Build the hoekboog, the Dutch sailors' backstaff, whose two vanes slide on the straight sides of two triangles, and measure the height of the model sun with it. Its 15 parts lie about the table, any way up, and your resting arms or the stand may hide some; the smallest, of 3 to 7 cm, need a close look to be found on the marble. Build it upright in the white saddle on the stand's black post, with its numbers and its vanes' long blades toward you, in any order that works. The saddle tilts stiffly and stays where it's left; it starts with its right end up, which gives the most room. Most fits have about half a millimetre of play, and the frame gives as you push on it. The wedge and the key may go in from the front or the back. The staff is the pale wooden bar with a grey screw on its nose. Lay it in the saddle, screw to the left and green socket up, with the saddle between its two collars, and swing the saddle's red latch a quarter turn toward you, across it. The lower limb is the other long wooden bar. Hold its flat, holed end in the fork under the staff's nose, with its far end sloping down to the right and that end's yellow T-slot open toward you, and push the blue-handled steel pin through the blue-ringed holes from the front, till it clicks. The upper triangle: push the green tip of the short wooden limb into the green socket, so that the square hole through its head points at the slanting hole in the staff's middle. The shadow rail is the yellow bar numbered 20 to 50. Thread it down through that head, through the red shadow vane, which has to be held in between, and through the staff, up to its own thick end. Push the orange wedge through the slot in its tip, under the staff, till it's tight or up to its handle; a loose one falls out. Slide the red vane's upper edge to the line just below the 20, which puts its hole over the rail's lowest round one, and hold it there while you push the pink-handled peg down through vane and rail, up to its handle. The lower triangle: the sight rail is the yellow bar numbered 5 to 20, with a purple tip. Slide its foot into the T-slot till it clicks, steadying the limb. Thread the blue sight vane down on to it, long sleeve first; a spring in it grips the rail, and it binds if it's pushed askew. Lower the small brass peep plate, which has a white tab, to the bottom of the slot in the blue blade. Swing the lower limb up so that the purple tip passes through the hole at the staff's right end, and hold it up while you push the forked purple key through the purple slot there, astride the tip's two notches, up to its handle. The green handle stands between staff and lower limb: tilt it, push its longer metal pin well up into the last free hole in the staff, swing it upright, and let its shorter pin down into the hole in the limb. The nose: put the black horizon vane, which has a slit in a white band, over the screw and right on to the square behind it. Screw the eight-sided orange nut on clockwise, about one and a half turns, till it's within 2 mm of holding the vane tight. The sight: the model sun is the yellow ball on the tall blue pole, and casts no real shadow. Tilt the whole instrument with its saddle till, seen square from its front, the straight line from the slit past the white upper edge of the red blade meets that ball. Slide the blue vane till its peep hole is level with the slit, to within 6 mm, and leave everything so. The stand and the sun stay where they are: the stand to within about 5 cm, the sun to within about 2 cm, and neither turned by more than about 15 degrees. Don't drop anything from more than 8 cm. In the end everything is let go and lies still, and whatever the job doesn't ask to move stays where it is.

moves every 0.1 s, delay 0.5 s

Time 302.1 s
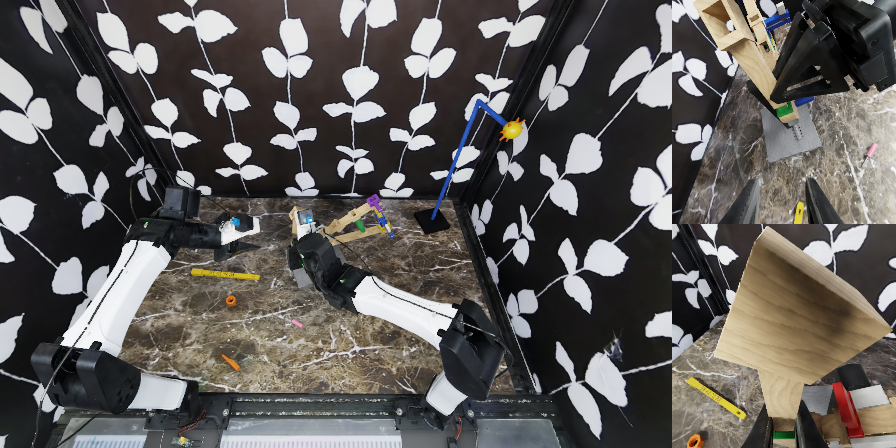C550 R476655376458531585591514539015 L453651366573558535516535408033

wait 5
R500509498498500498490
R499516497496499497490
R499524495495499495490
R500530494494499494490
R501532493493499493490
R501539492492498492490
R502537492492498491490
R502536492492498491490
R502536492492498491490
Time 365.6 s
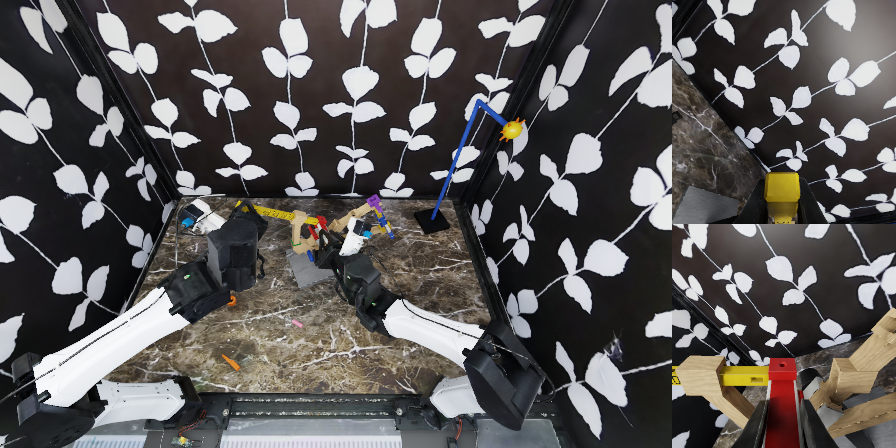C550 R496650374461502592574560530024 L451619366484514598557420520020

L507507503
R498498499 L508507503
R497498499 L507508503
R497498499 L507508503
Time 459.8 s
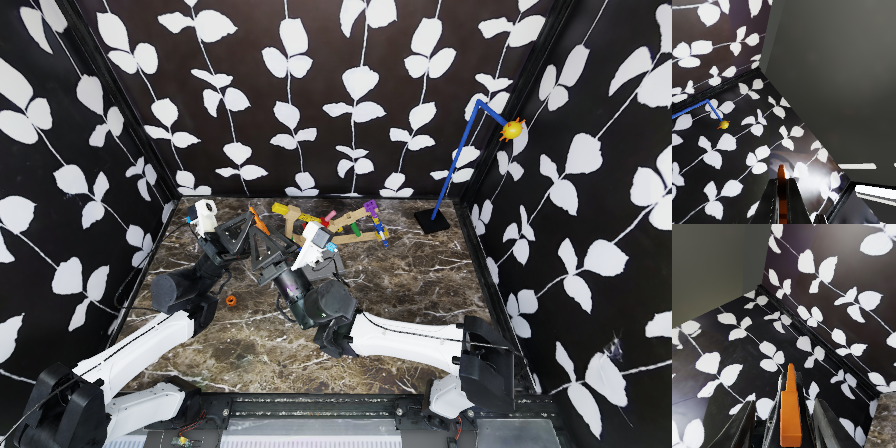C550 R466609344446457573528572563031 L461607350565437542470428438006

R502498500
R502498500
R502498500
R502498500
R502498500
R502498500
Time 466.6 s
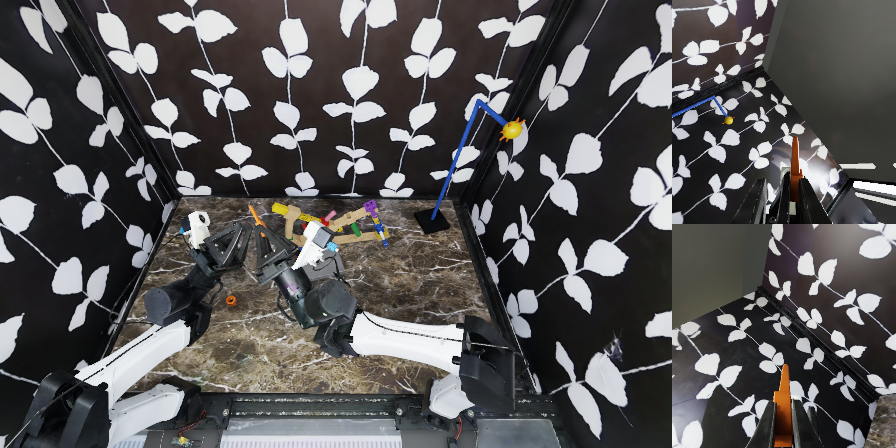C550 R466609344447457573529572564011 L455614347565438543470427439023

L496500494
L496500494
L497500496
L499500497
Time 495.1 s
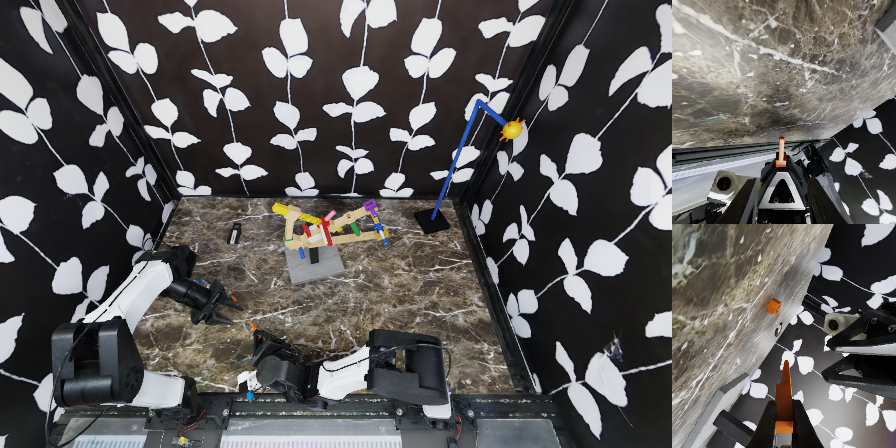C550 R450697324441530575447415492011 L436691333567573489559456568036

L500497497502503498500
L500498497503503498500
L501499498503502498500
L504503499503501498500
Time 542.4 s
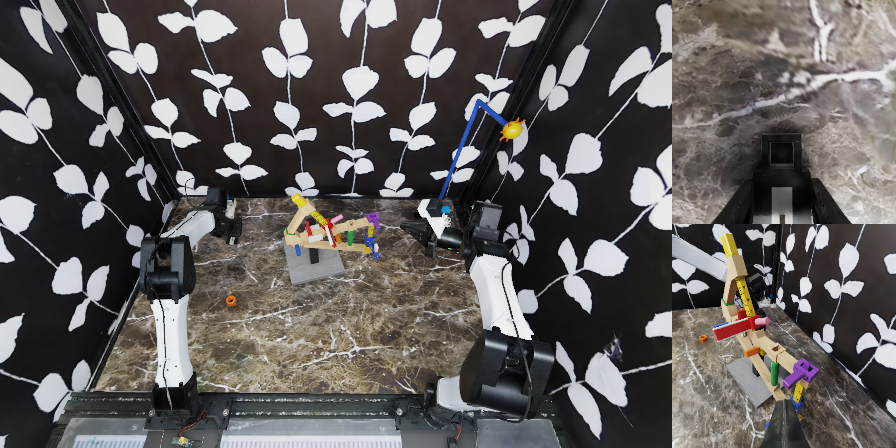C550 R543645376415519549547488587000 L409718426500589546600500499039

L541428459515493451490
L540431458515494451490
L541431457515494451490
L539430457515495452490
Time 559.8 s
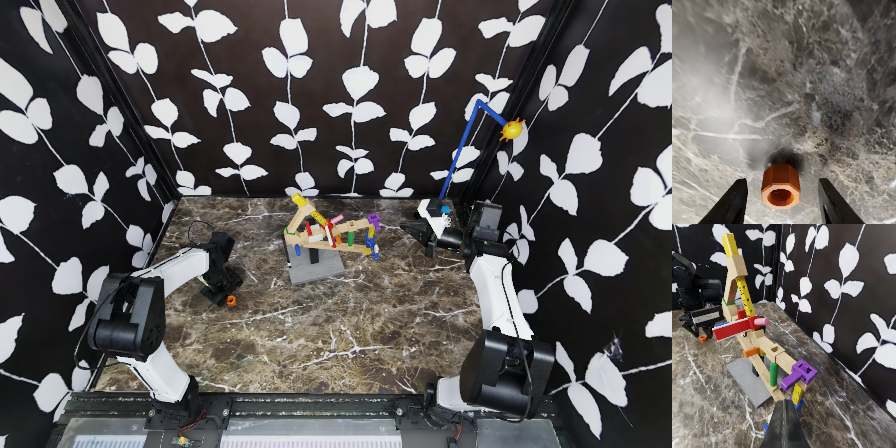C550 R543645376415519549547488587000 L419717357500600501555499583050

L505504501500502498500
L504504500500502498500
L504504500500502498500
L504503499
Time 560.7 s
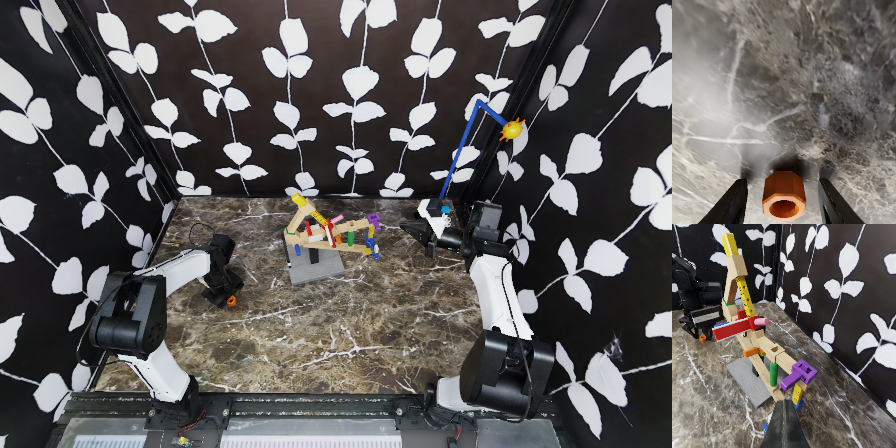C550 R543645376415519549547488587000 L420719357500600500555500583050

L500500499500500500460
L500499499500500500469
L500499500500500500475
L500499500500500500475
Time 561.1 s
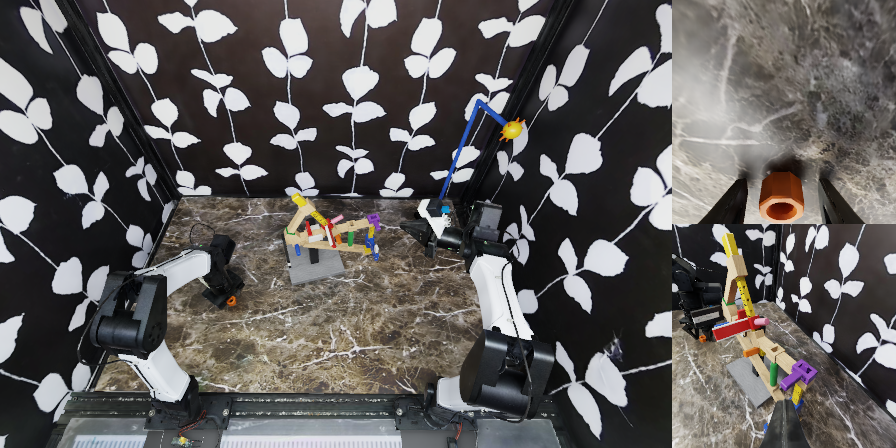C550 R543645376415519549547488587000 L420720357501600500556499583050

L500499500500500500475
hold
hold
hold
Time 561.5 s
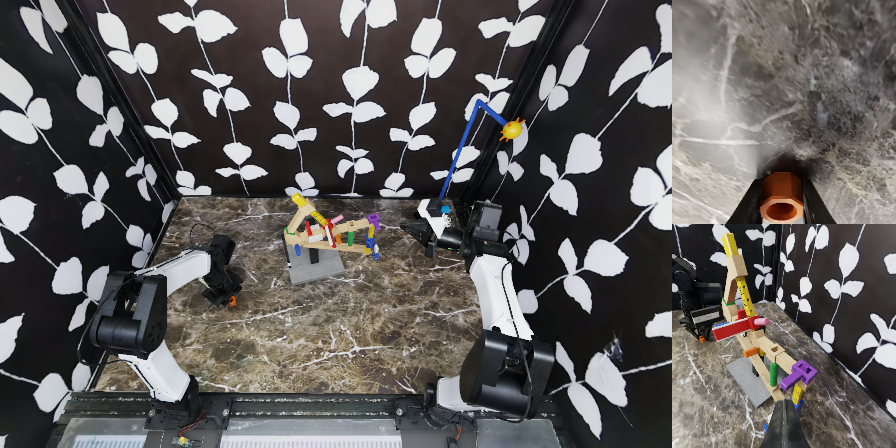C550 R543645376415519549547488587000 L420720357501600500556499583026

hold
L500496497498500500490
L500492494497500500490
L502482496498500499490
L504472501500500498490
L511466519509499492490
L518465533517498486490
L524471544523497479490
L529477554527497475490
L529478557529495472490
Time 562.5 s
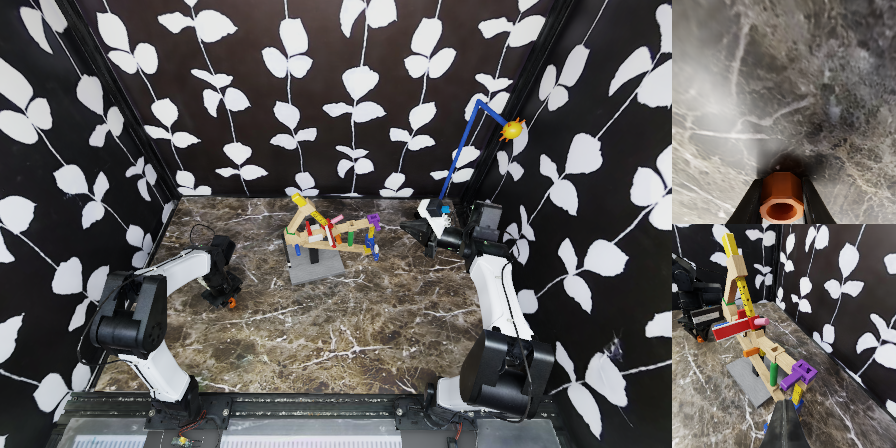C550 R543645376415519549547488587000 L420719355502600497556502583026

L529477555530494470490
L530469551530494467490
L530460552531493465490
L532447548532495463490
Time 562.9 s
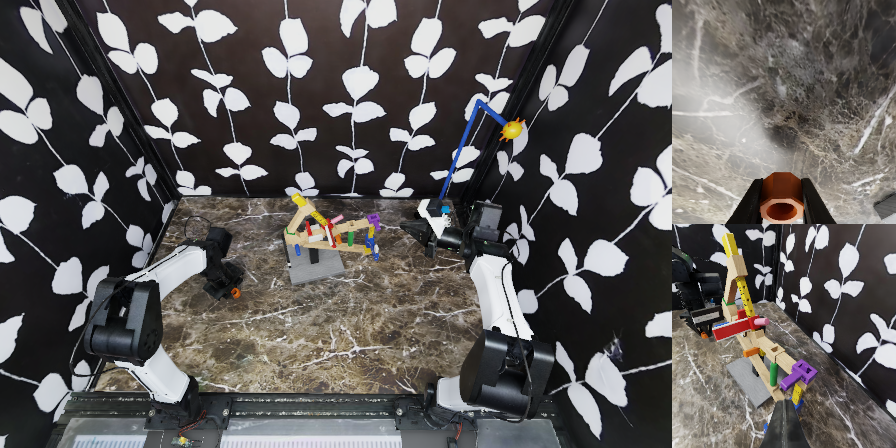C550 R543645376415519549547488587000 L425712362514599508555485582026

L533438544533498461490
L531430532532502460490
L529424523532506461490
L526422509531511463490
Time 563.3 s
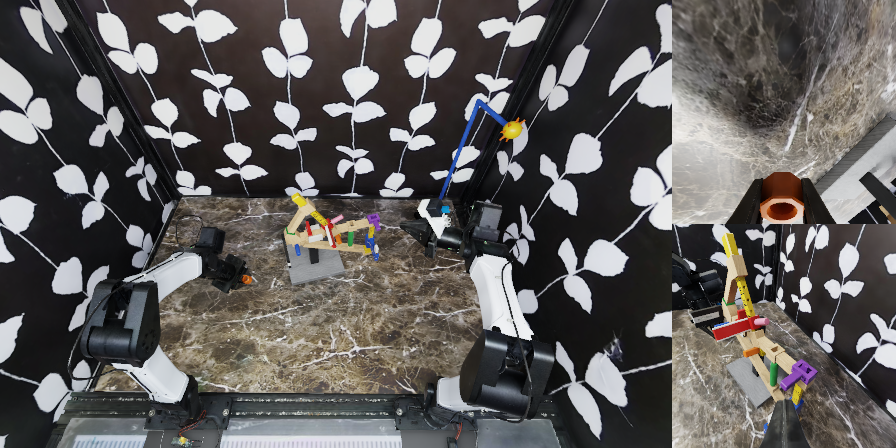C550 R543645376415519549547488587000 L433711373538588530542455579026

L524421499530514466490
L520422490528518470490
L517424484527520474490
L513428482526522479490
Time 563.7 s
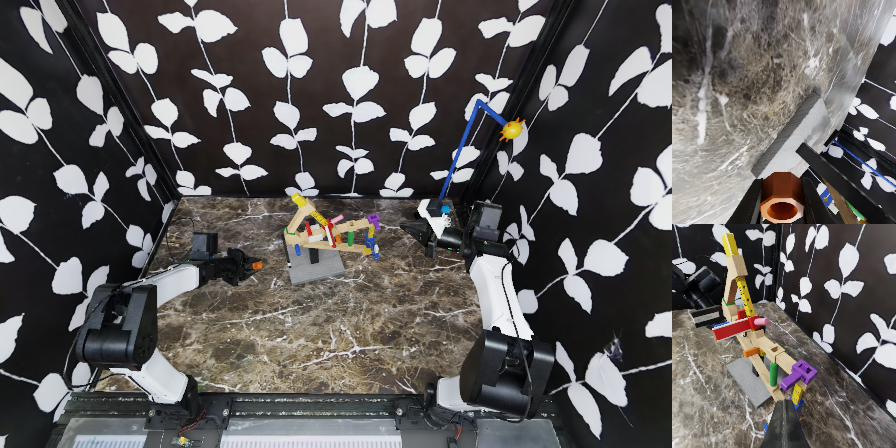C550 R543645376415519549547488587000 L441702381562561549518428567026

L510434480524523483490
L508445481521521487490
L507457482518519491490
L510470489514514494490
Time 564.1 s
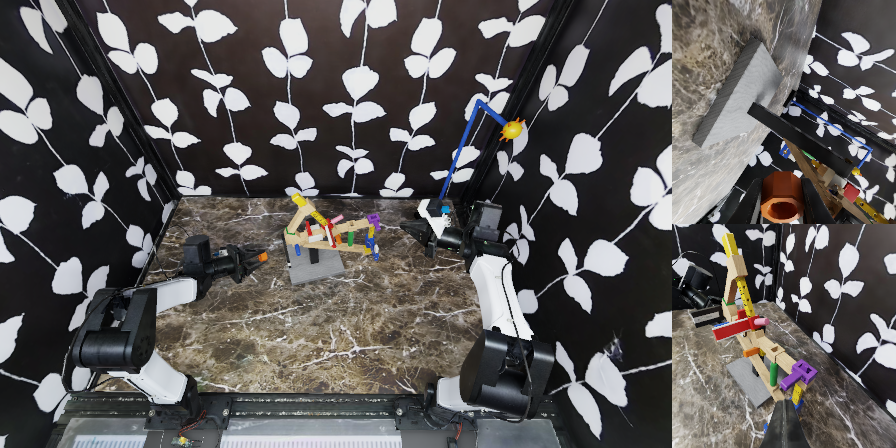C550 R543645376415519549547488587000 L448689380581529550498415552026

L513476495512510497490
L515481499510506498490
L517483502509505499490
L512485502508503499490
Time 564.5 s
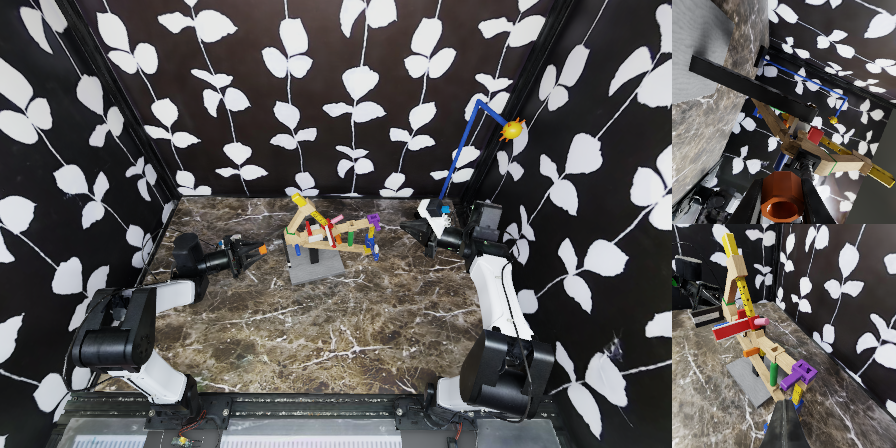C550 R543645376415519549547488587000 L451674376593506537490408539026

L506487504507501499490
L502487504507500499490
L502487504507500499490
L502487504507500500490
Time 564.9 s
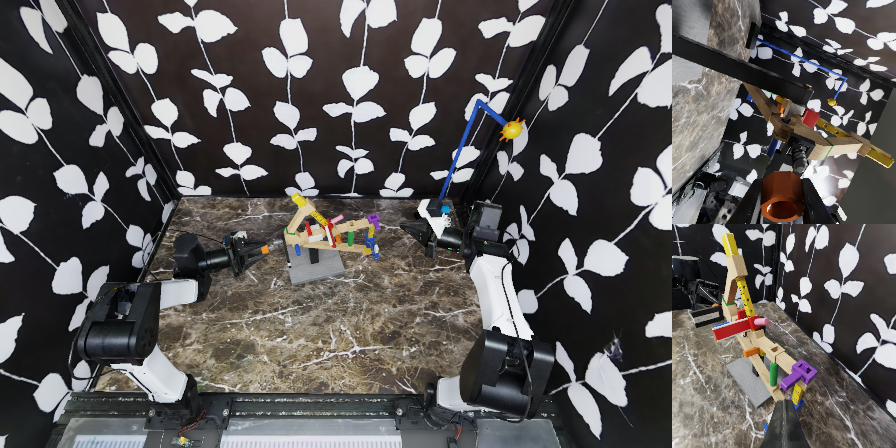C550 R543645376415519549547488587000 L454671374596501529490407535026

L502487504507500500490
L502489503506500500490
L501492501505500500490
L501495500
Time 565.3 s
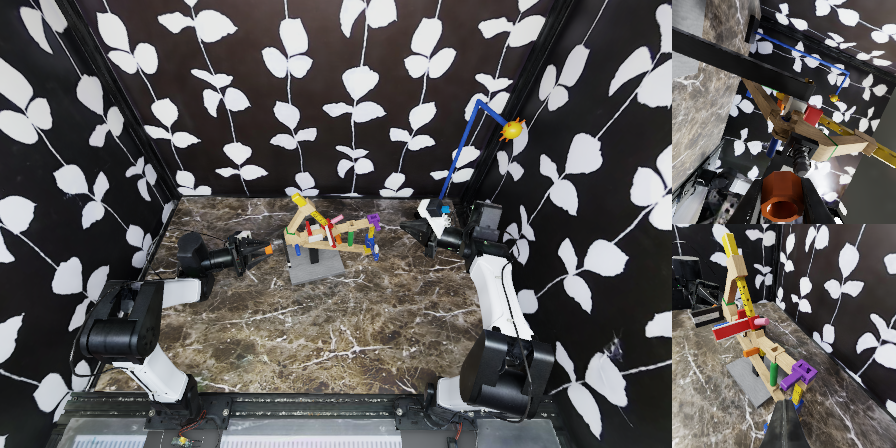C550 R543645376415519549547488587000 L456671374596500527491407535026

L500497501
L500498501
hold
hold
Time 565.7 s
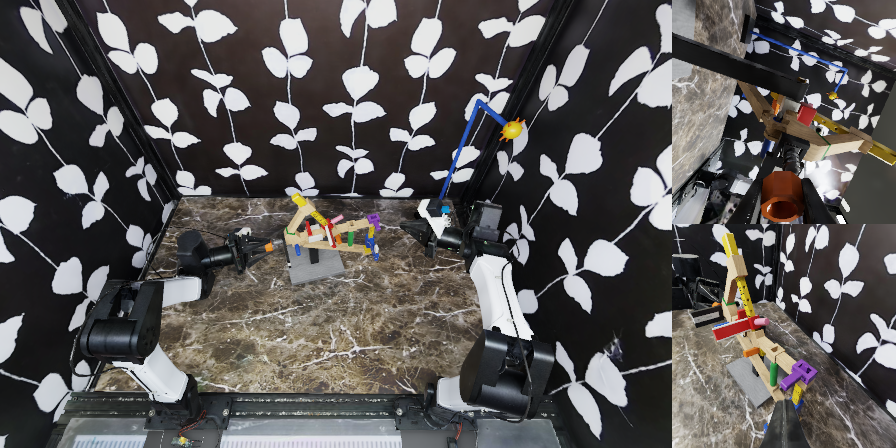C550 R543645376415519549547488587000 L456668374596499527491406531026

hold
L501500501
L502499503
L503499503
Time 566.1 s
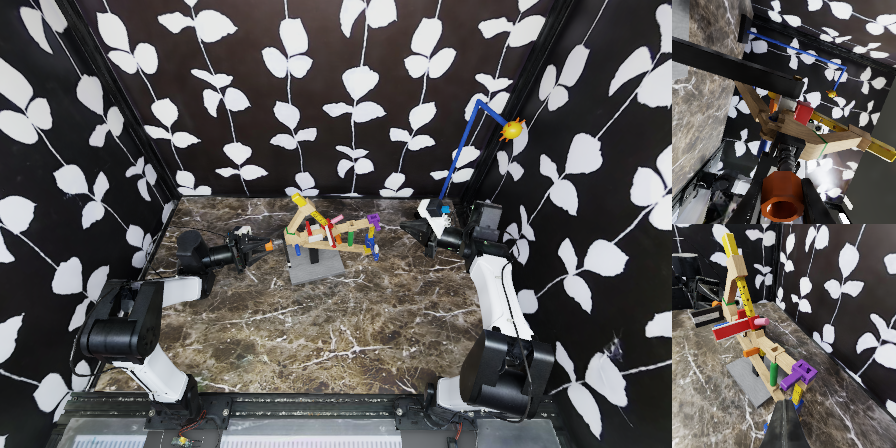C550 R543645376415519549547488587000 L457668375596499527491405530026

L503500504
L502503503
L501504502
L500505501
L500506501
L500506501
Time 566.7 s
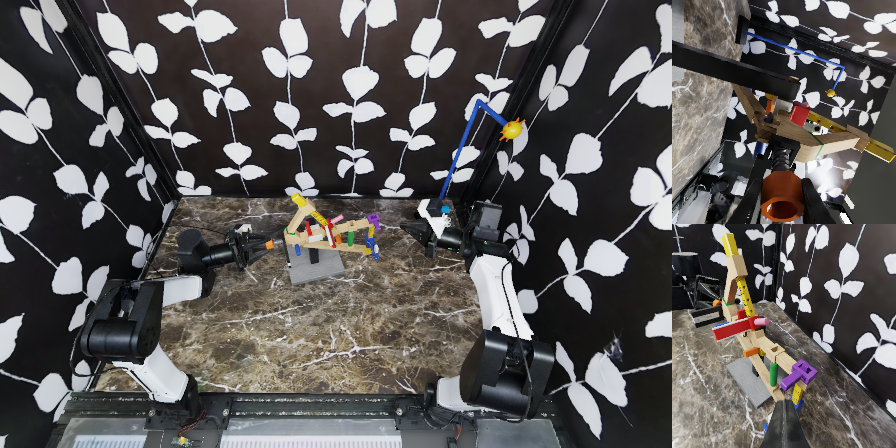C550 R543645376415519549547488587000 L457666375596498527490404528026

L500506501
L500505501
L500504501
L500502500
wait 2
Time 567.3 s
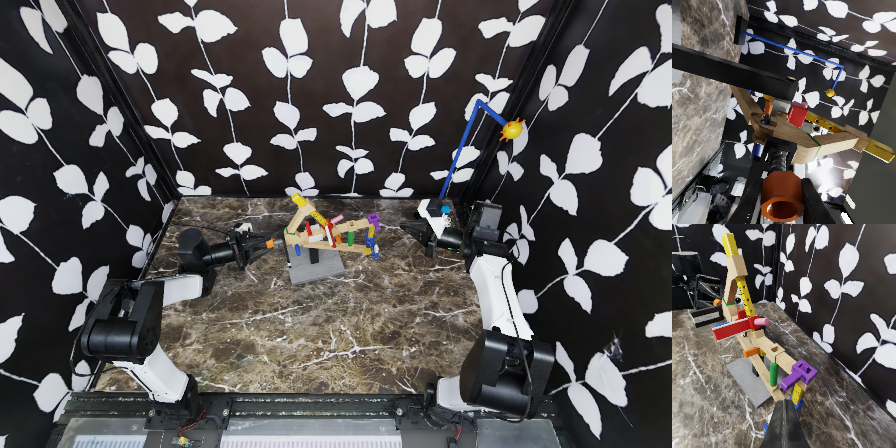C550 R543645376415519549547488587000 L457666376596498527490404527026

hold
hold
L502500500
L503500501
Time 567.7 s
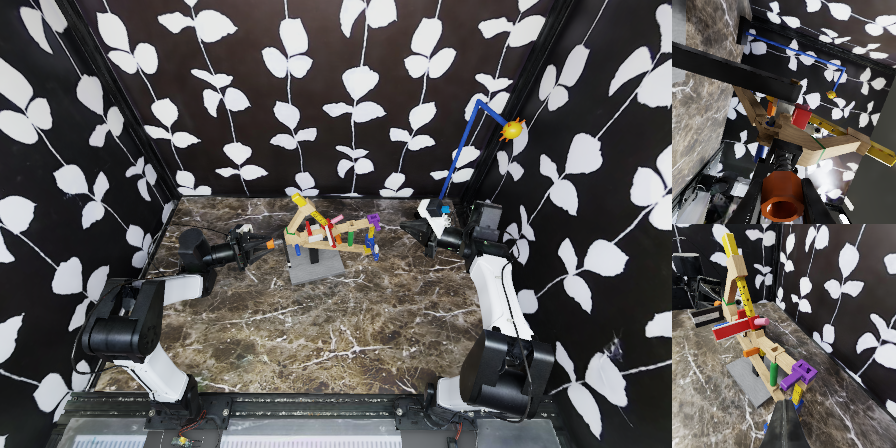C550 R543645376415519549547488587000 L458667376596499527491405529026

L504500501
L505500502
L505499502
L505499502
L503500501
hold
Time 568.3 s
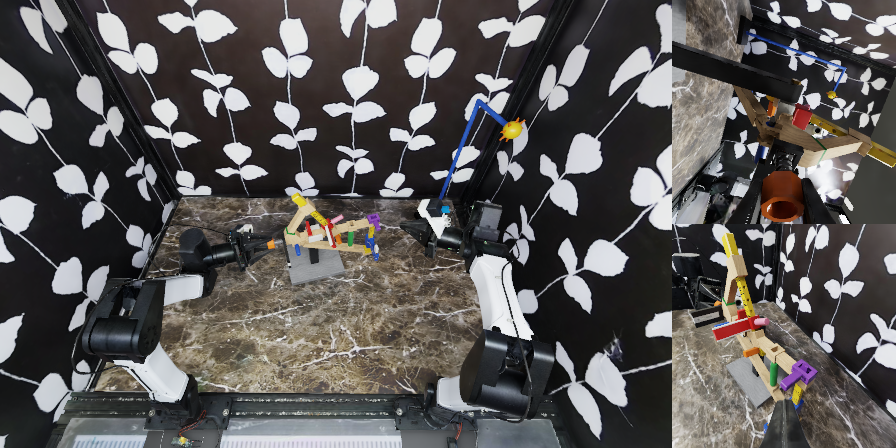C550 R543645376415519549547488587000 L458667376596499527491405529026

hold
hold
L502498500513501502490
L503496500526501505490
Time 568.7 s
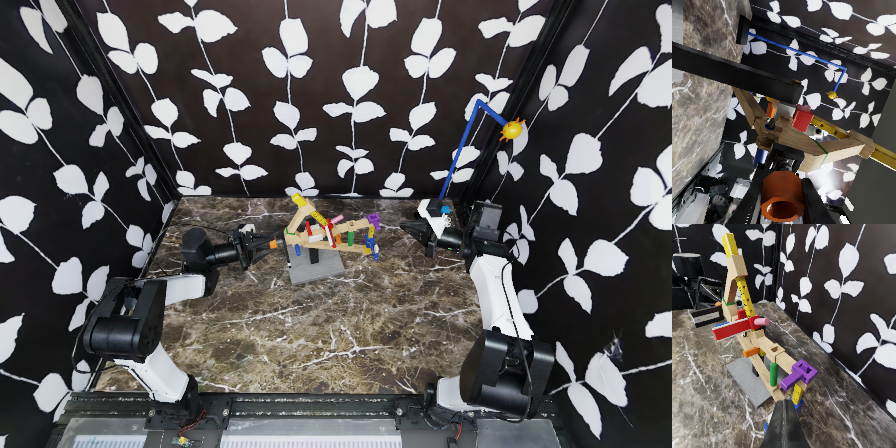C550 R543645376415519549547488587000 L459667376596499527491405529026

L503498500540501509490
L502499499549501512490
L502500499553500513490
L502501499553500514490
L502501499553500514490
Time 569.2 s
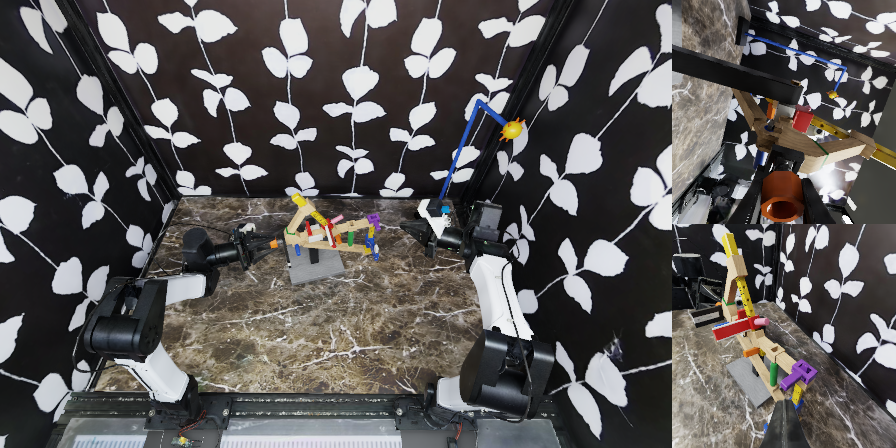C550 R543645376415519549547488587000 L460667376596498527492403525026

L502501499553500515490
L502501499553499515490
L502501499552499515490
L502501499551499515490
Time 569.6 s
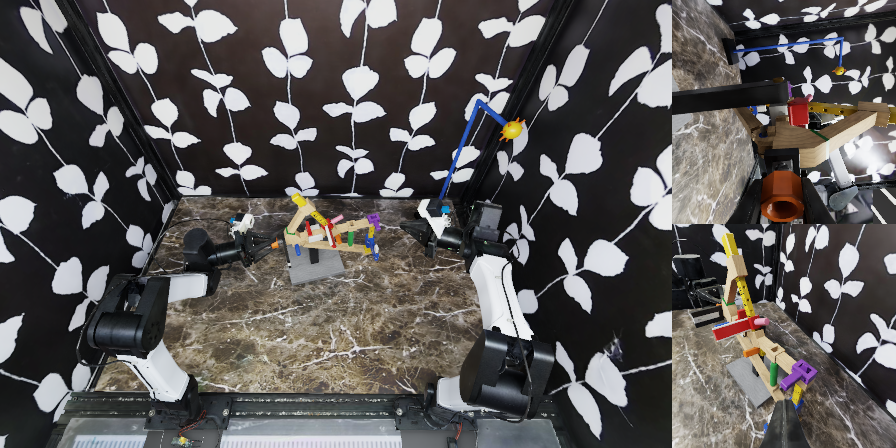C550 R543645376415519549547488587000 L460667377597497526502402482026

L502501498551499515490
L502501498551499514490
L502501499550499514490
L502501499550499514490
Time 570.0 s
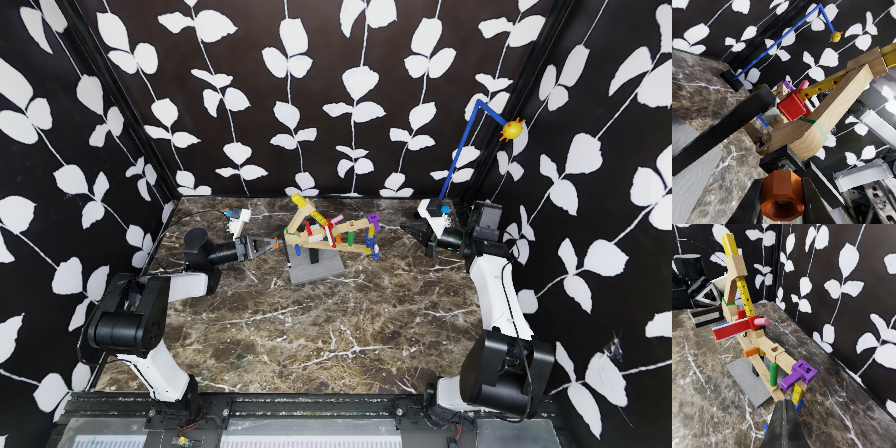C550 R543645376415519549547488587000 L461666376597497525515425436026

L502501498550498515490
L502501498550498514490
L502500499550498514490
L502500499550498514490
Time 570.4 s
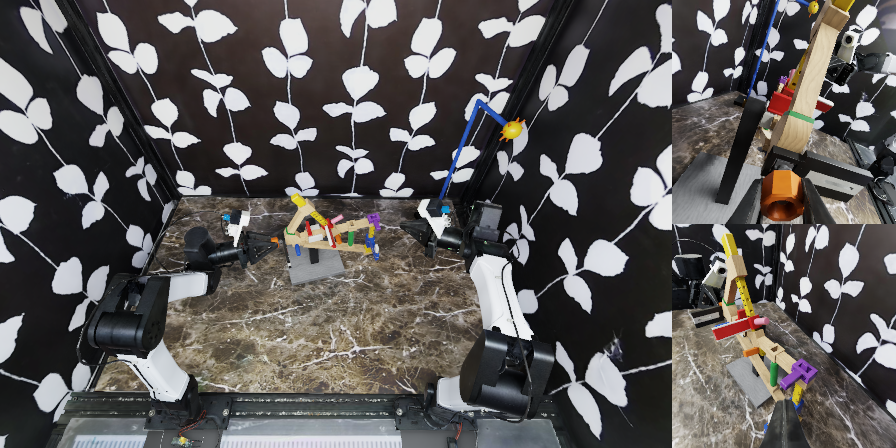C550 R543645376415519549547488587000 L461667376597498524522469408026

L502500499550498514490
L502500499550498514490
L502500499550497514490
L502500499550497514490
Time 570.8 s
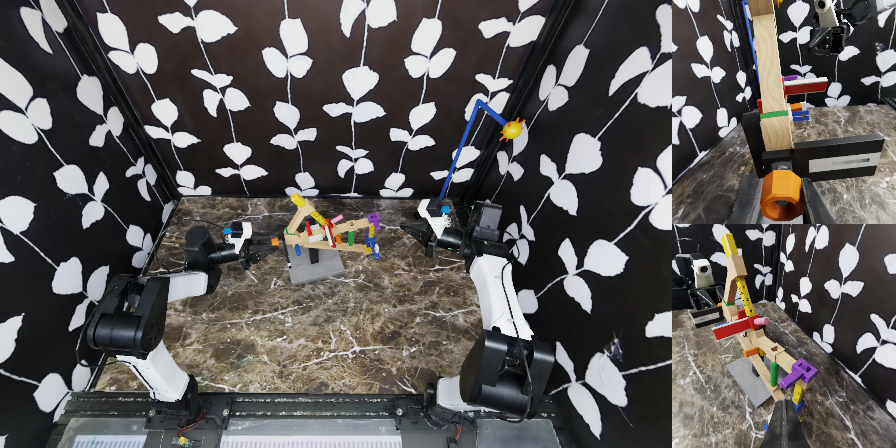C550 R543645376415519549547488587000 L461667376597499524524520405026

L502500499550497514490
L502500499550497514490
L502500499550497514490
L502500499550497514490
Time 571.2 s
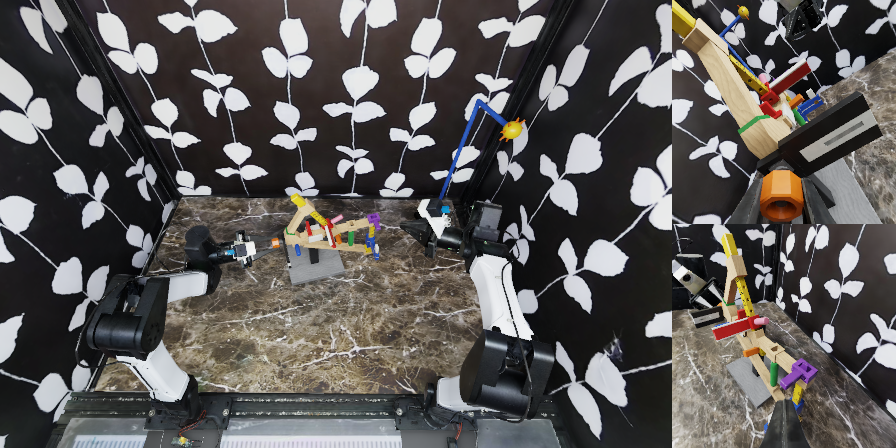C550 R543645376415519549547488587000 L461667376597499524518567428026

L502500499549496514490
L502500500547496513490
L502500500546496513490
L502500500534496509490
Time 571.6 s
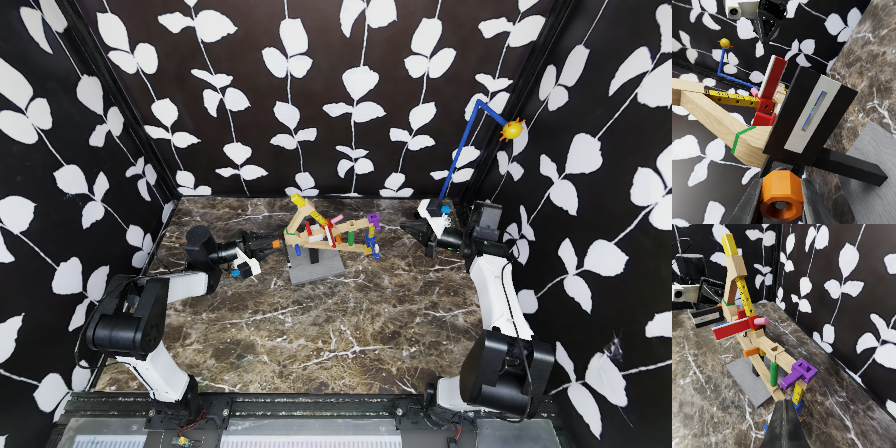C550 R543645376415519549547488587000 L462667375597499524508596471026

L502501499522497506490
L502501499511497503490
L501500499505497502490
L501500499501497501490
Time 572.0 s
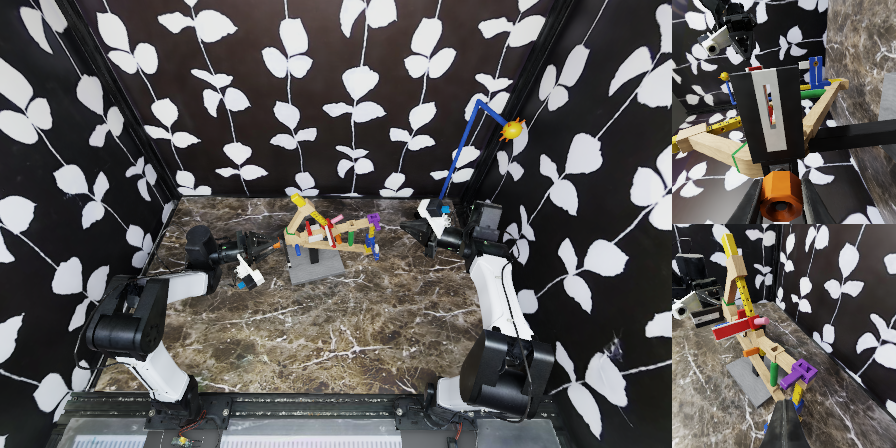C550 R543645376415519549547488587000 L462667375597499524496598521026

L501500499499497500490
L501500499498497500490
L501500499498498500490
hold
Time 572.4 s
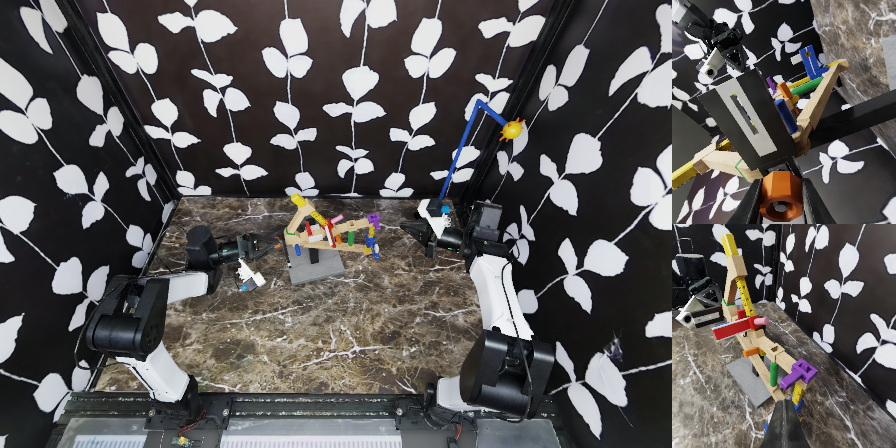C550 R543645376415519549547488587000 L462667376597499524490589544026

hold
hold
hold
hold
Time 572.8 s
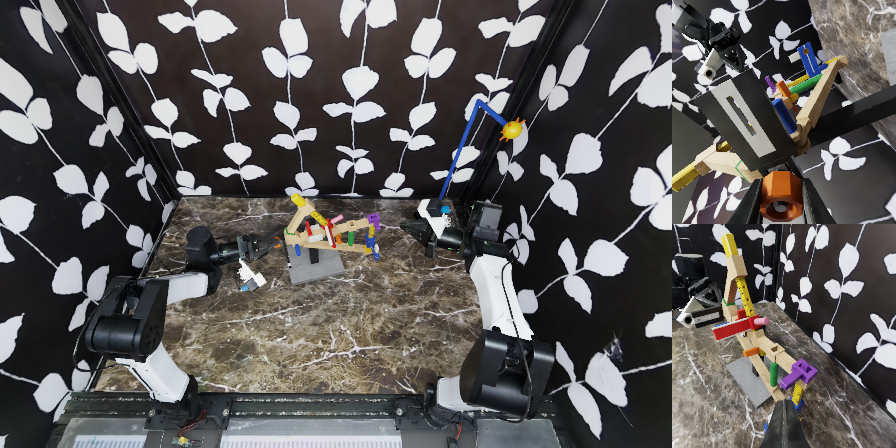C550 R543645376415519549547488587000 L462668376596499526488588545026

L501500500
L501500500501501500490
L501500500501501500535
L501500500501501500535
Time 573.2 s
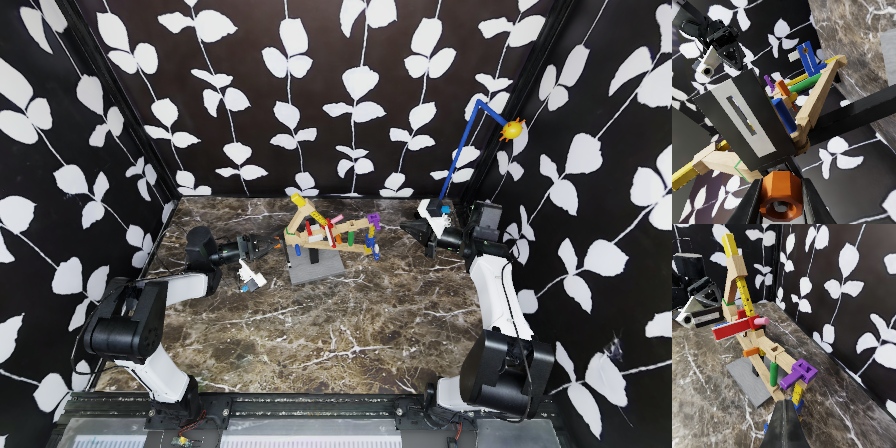C550 R543645376415519549547488587000 L462667376596500527488589544026

L501500500501501500528
L497500500
L497500500
L497500500
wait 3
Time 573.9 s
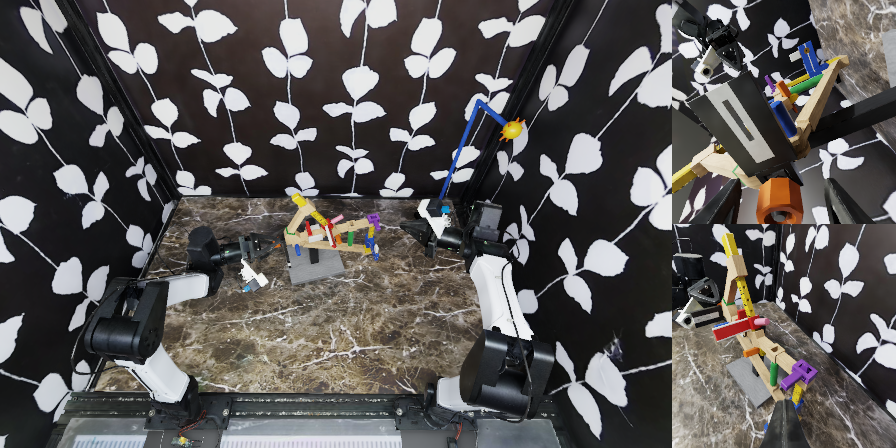C550 R543645376415519549547488587000 L463667376596500527488589544059

hold
hold
hold
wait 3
L499498499493501497500
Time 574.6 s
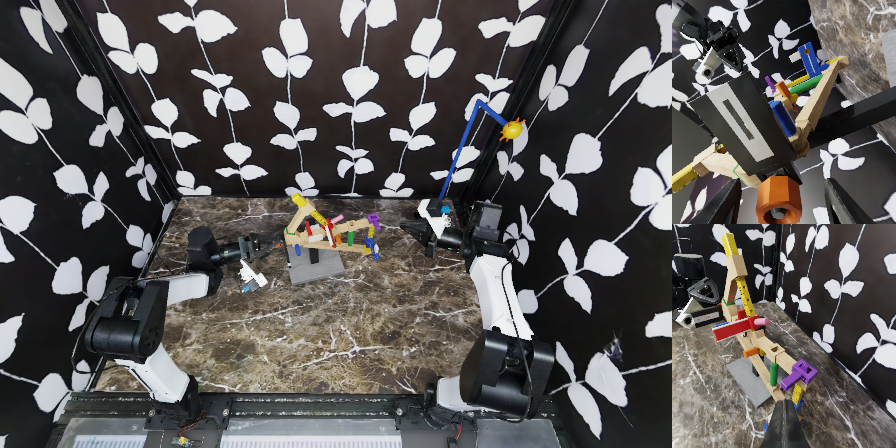C550 R543645376415519549547488587000 L463668375596500527488589545059

L498495499487502493500
L496497499474502489500
L496499499464501487500
L497501498457501487500
L499503497453501487500
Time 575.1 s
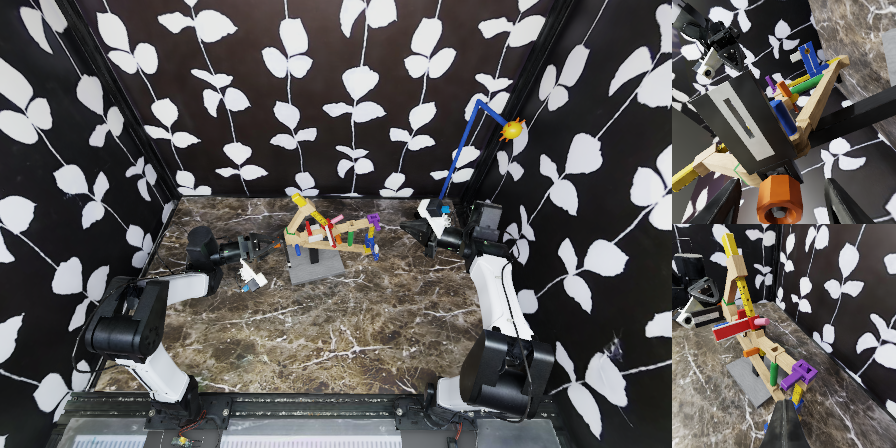C550 R543645376415519549547488587000 L463667376596499526488589545059

L500505497451502487500
L500506497451502487500
L500506497451502488500
L500506497451502488500
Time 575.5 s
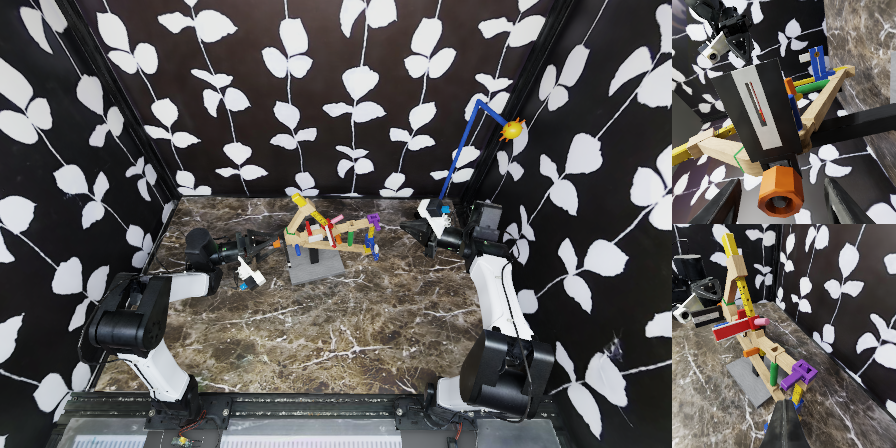C550 R543645376415519549547488587000 L462667376596496526497597526059

L500507497450502488500
L500506497449501488500
L500506497449501487500
L500506497449501487500
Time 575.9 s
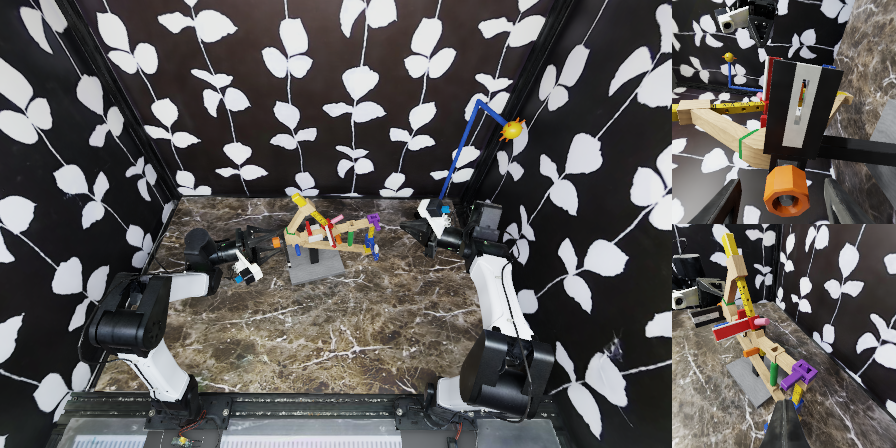C550 R543645376415519549547488587000 L461666376596496526508598485059

L500505497450501487500
L500505497451501488500
L500505496451501488500
L500505496451502488500
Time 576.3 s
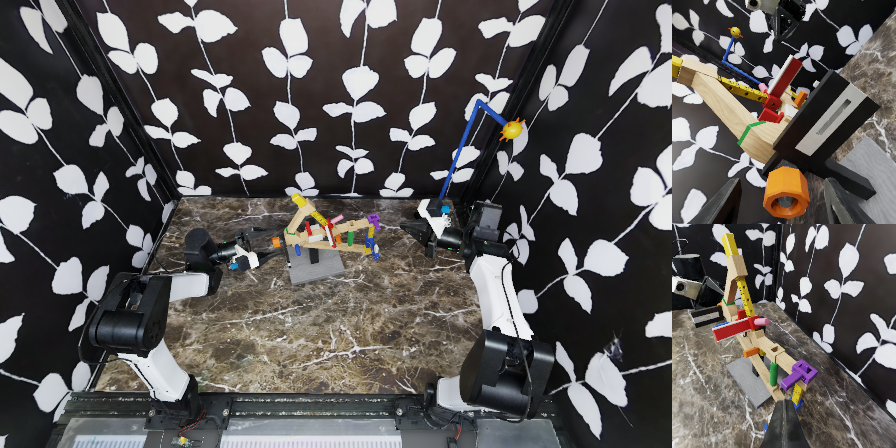C550 R543645376415519549547488587000 L461666376597496526518582445059

L500504496451501487500
L500504497451501487500
L500504497451501487500
L500503496452501488500
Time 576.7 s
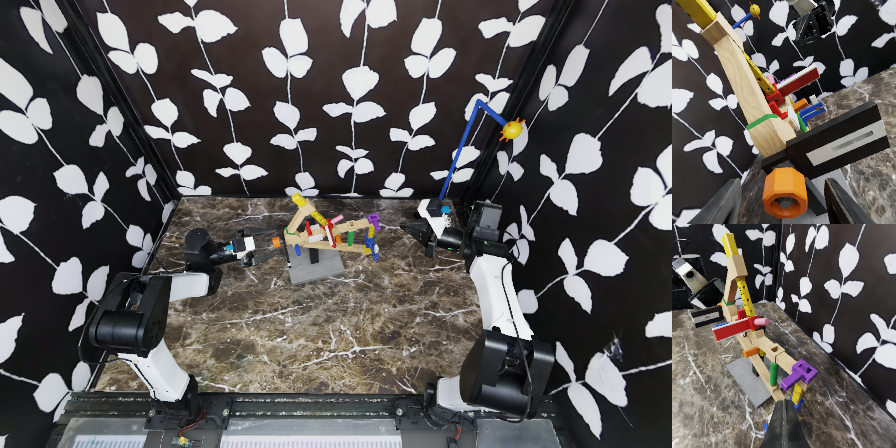C550 R543645376415519549547488587000 L461666376597497526524549416059

L500504496452501488500
L500503497452501488500
L500503497452501487500
L500502496452501487500
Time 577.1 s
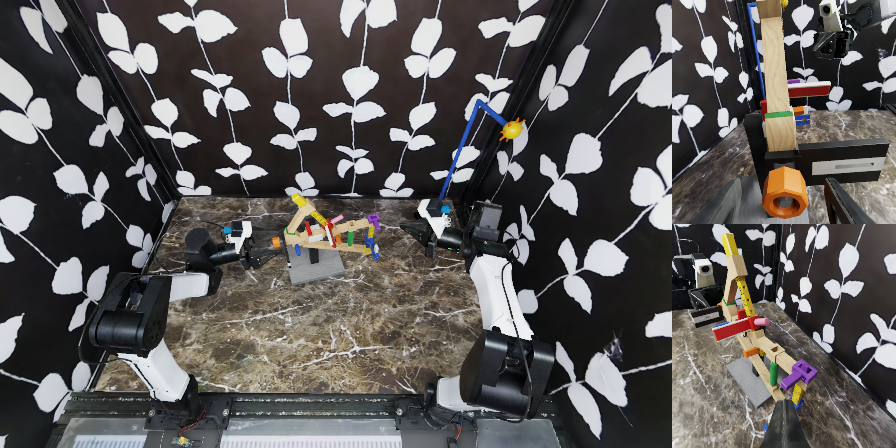C550 R543645376415519549547488587000 L461666376597497526526505404059

L500502496453501487500
L500502496454501488500
L500502496454501488500
L500502497454501488500
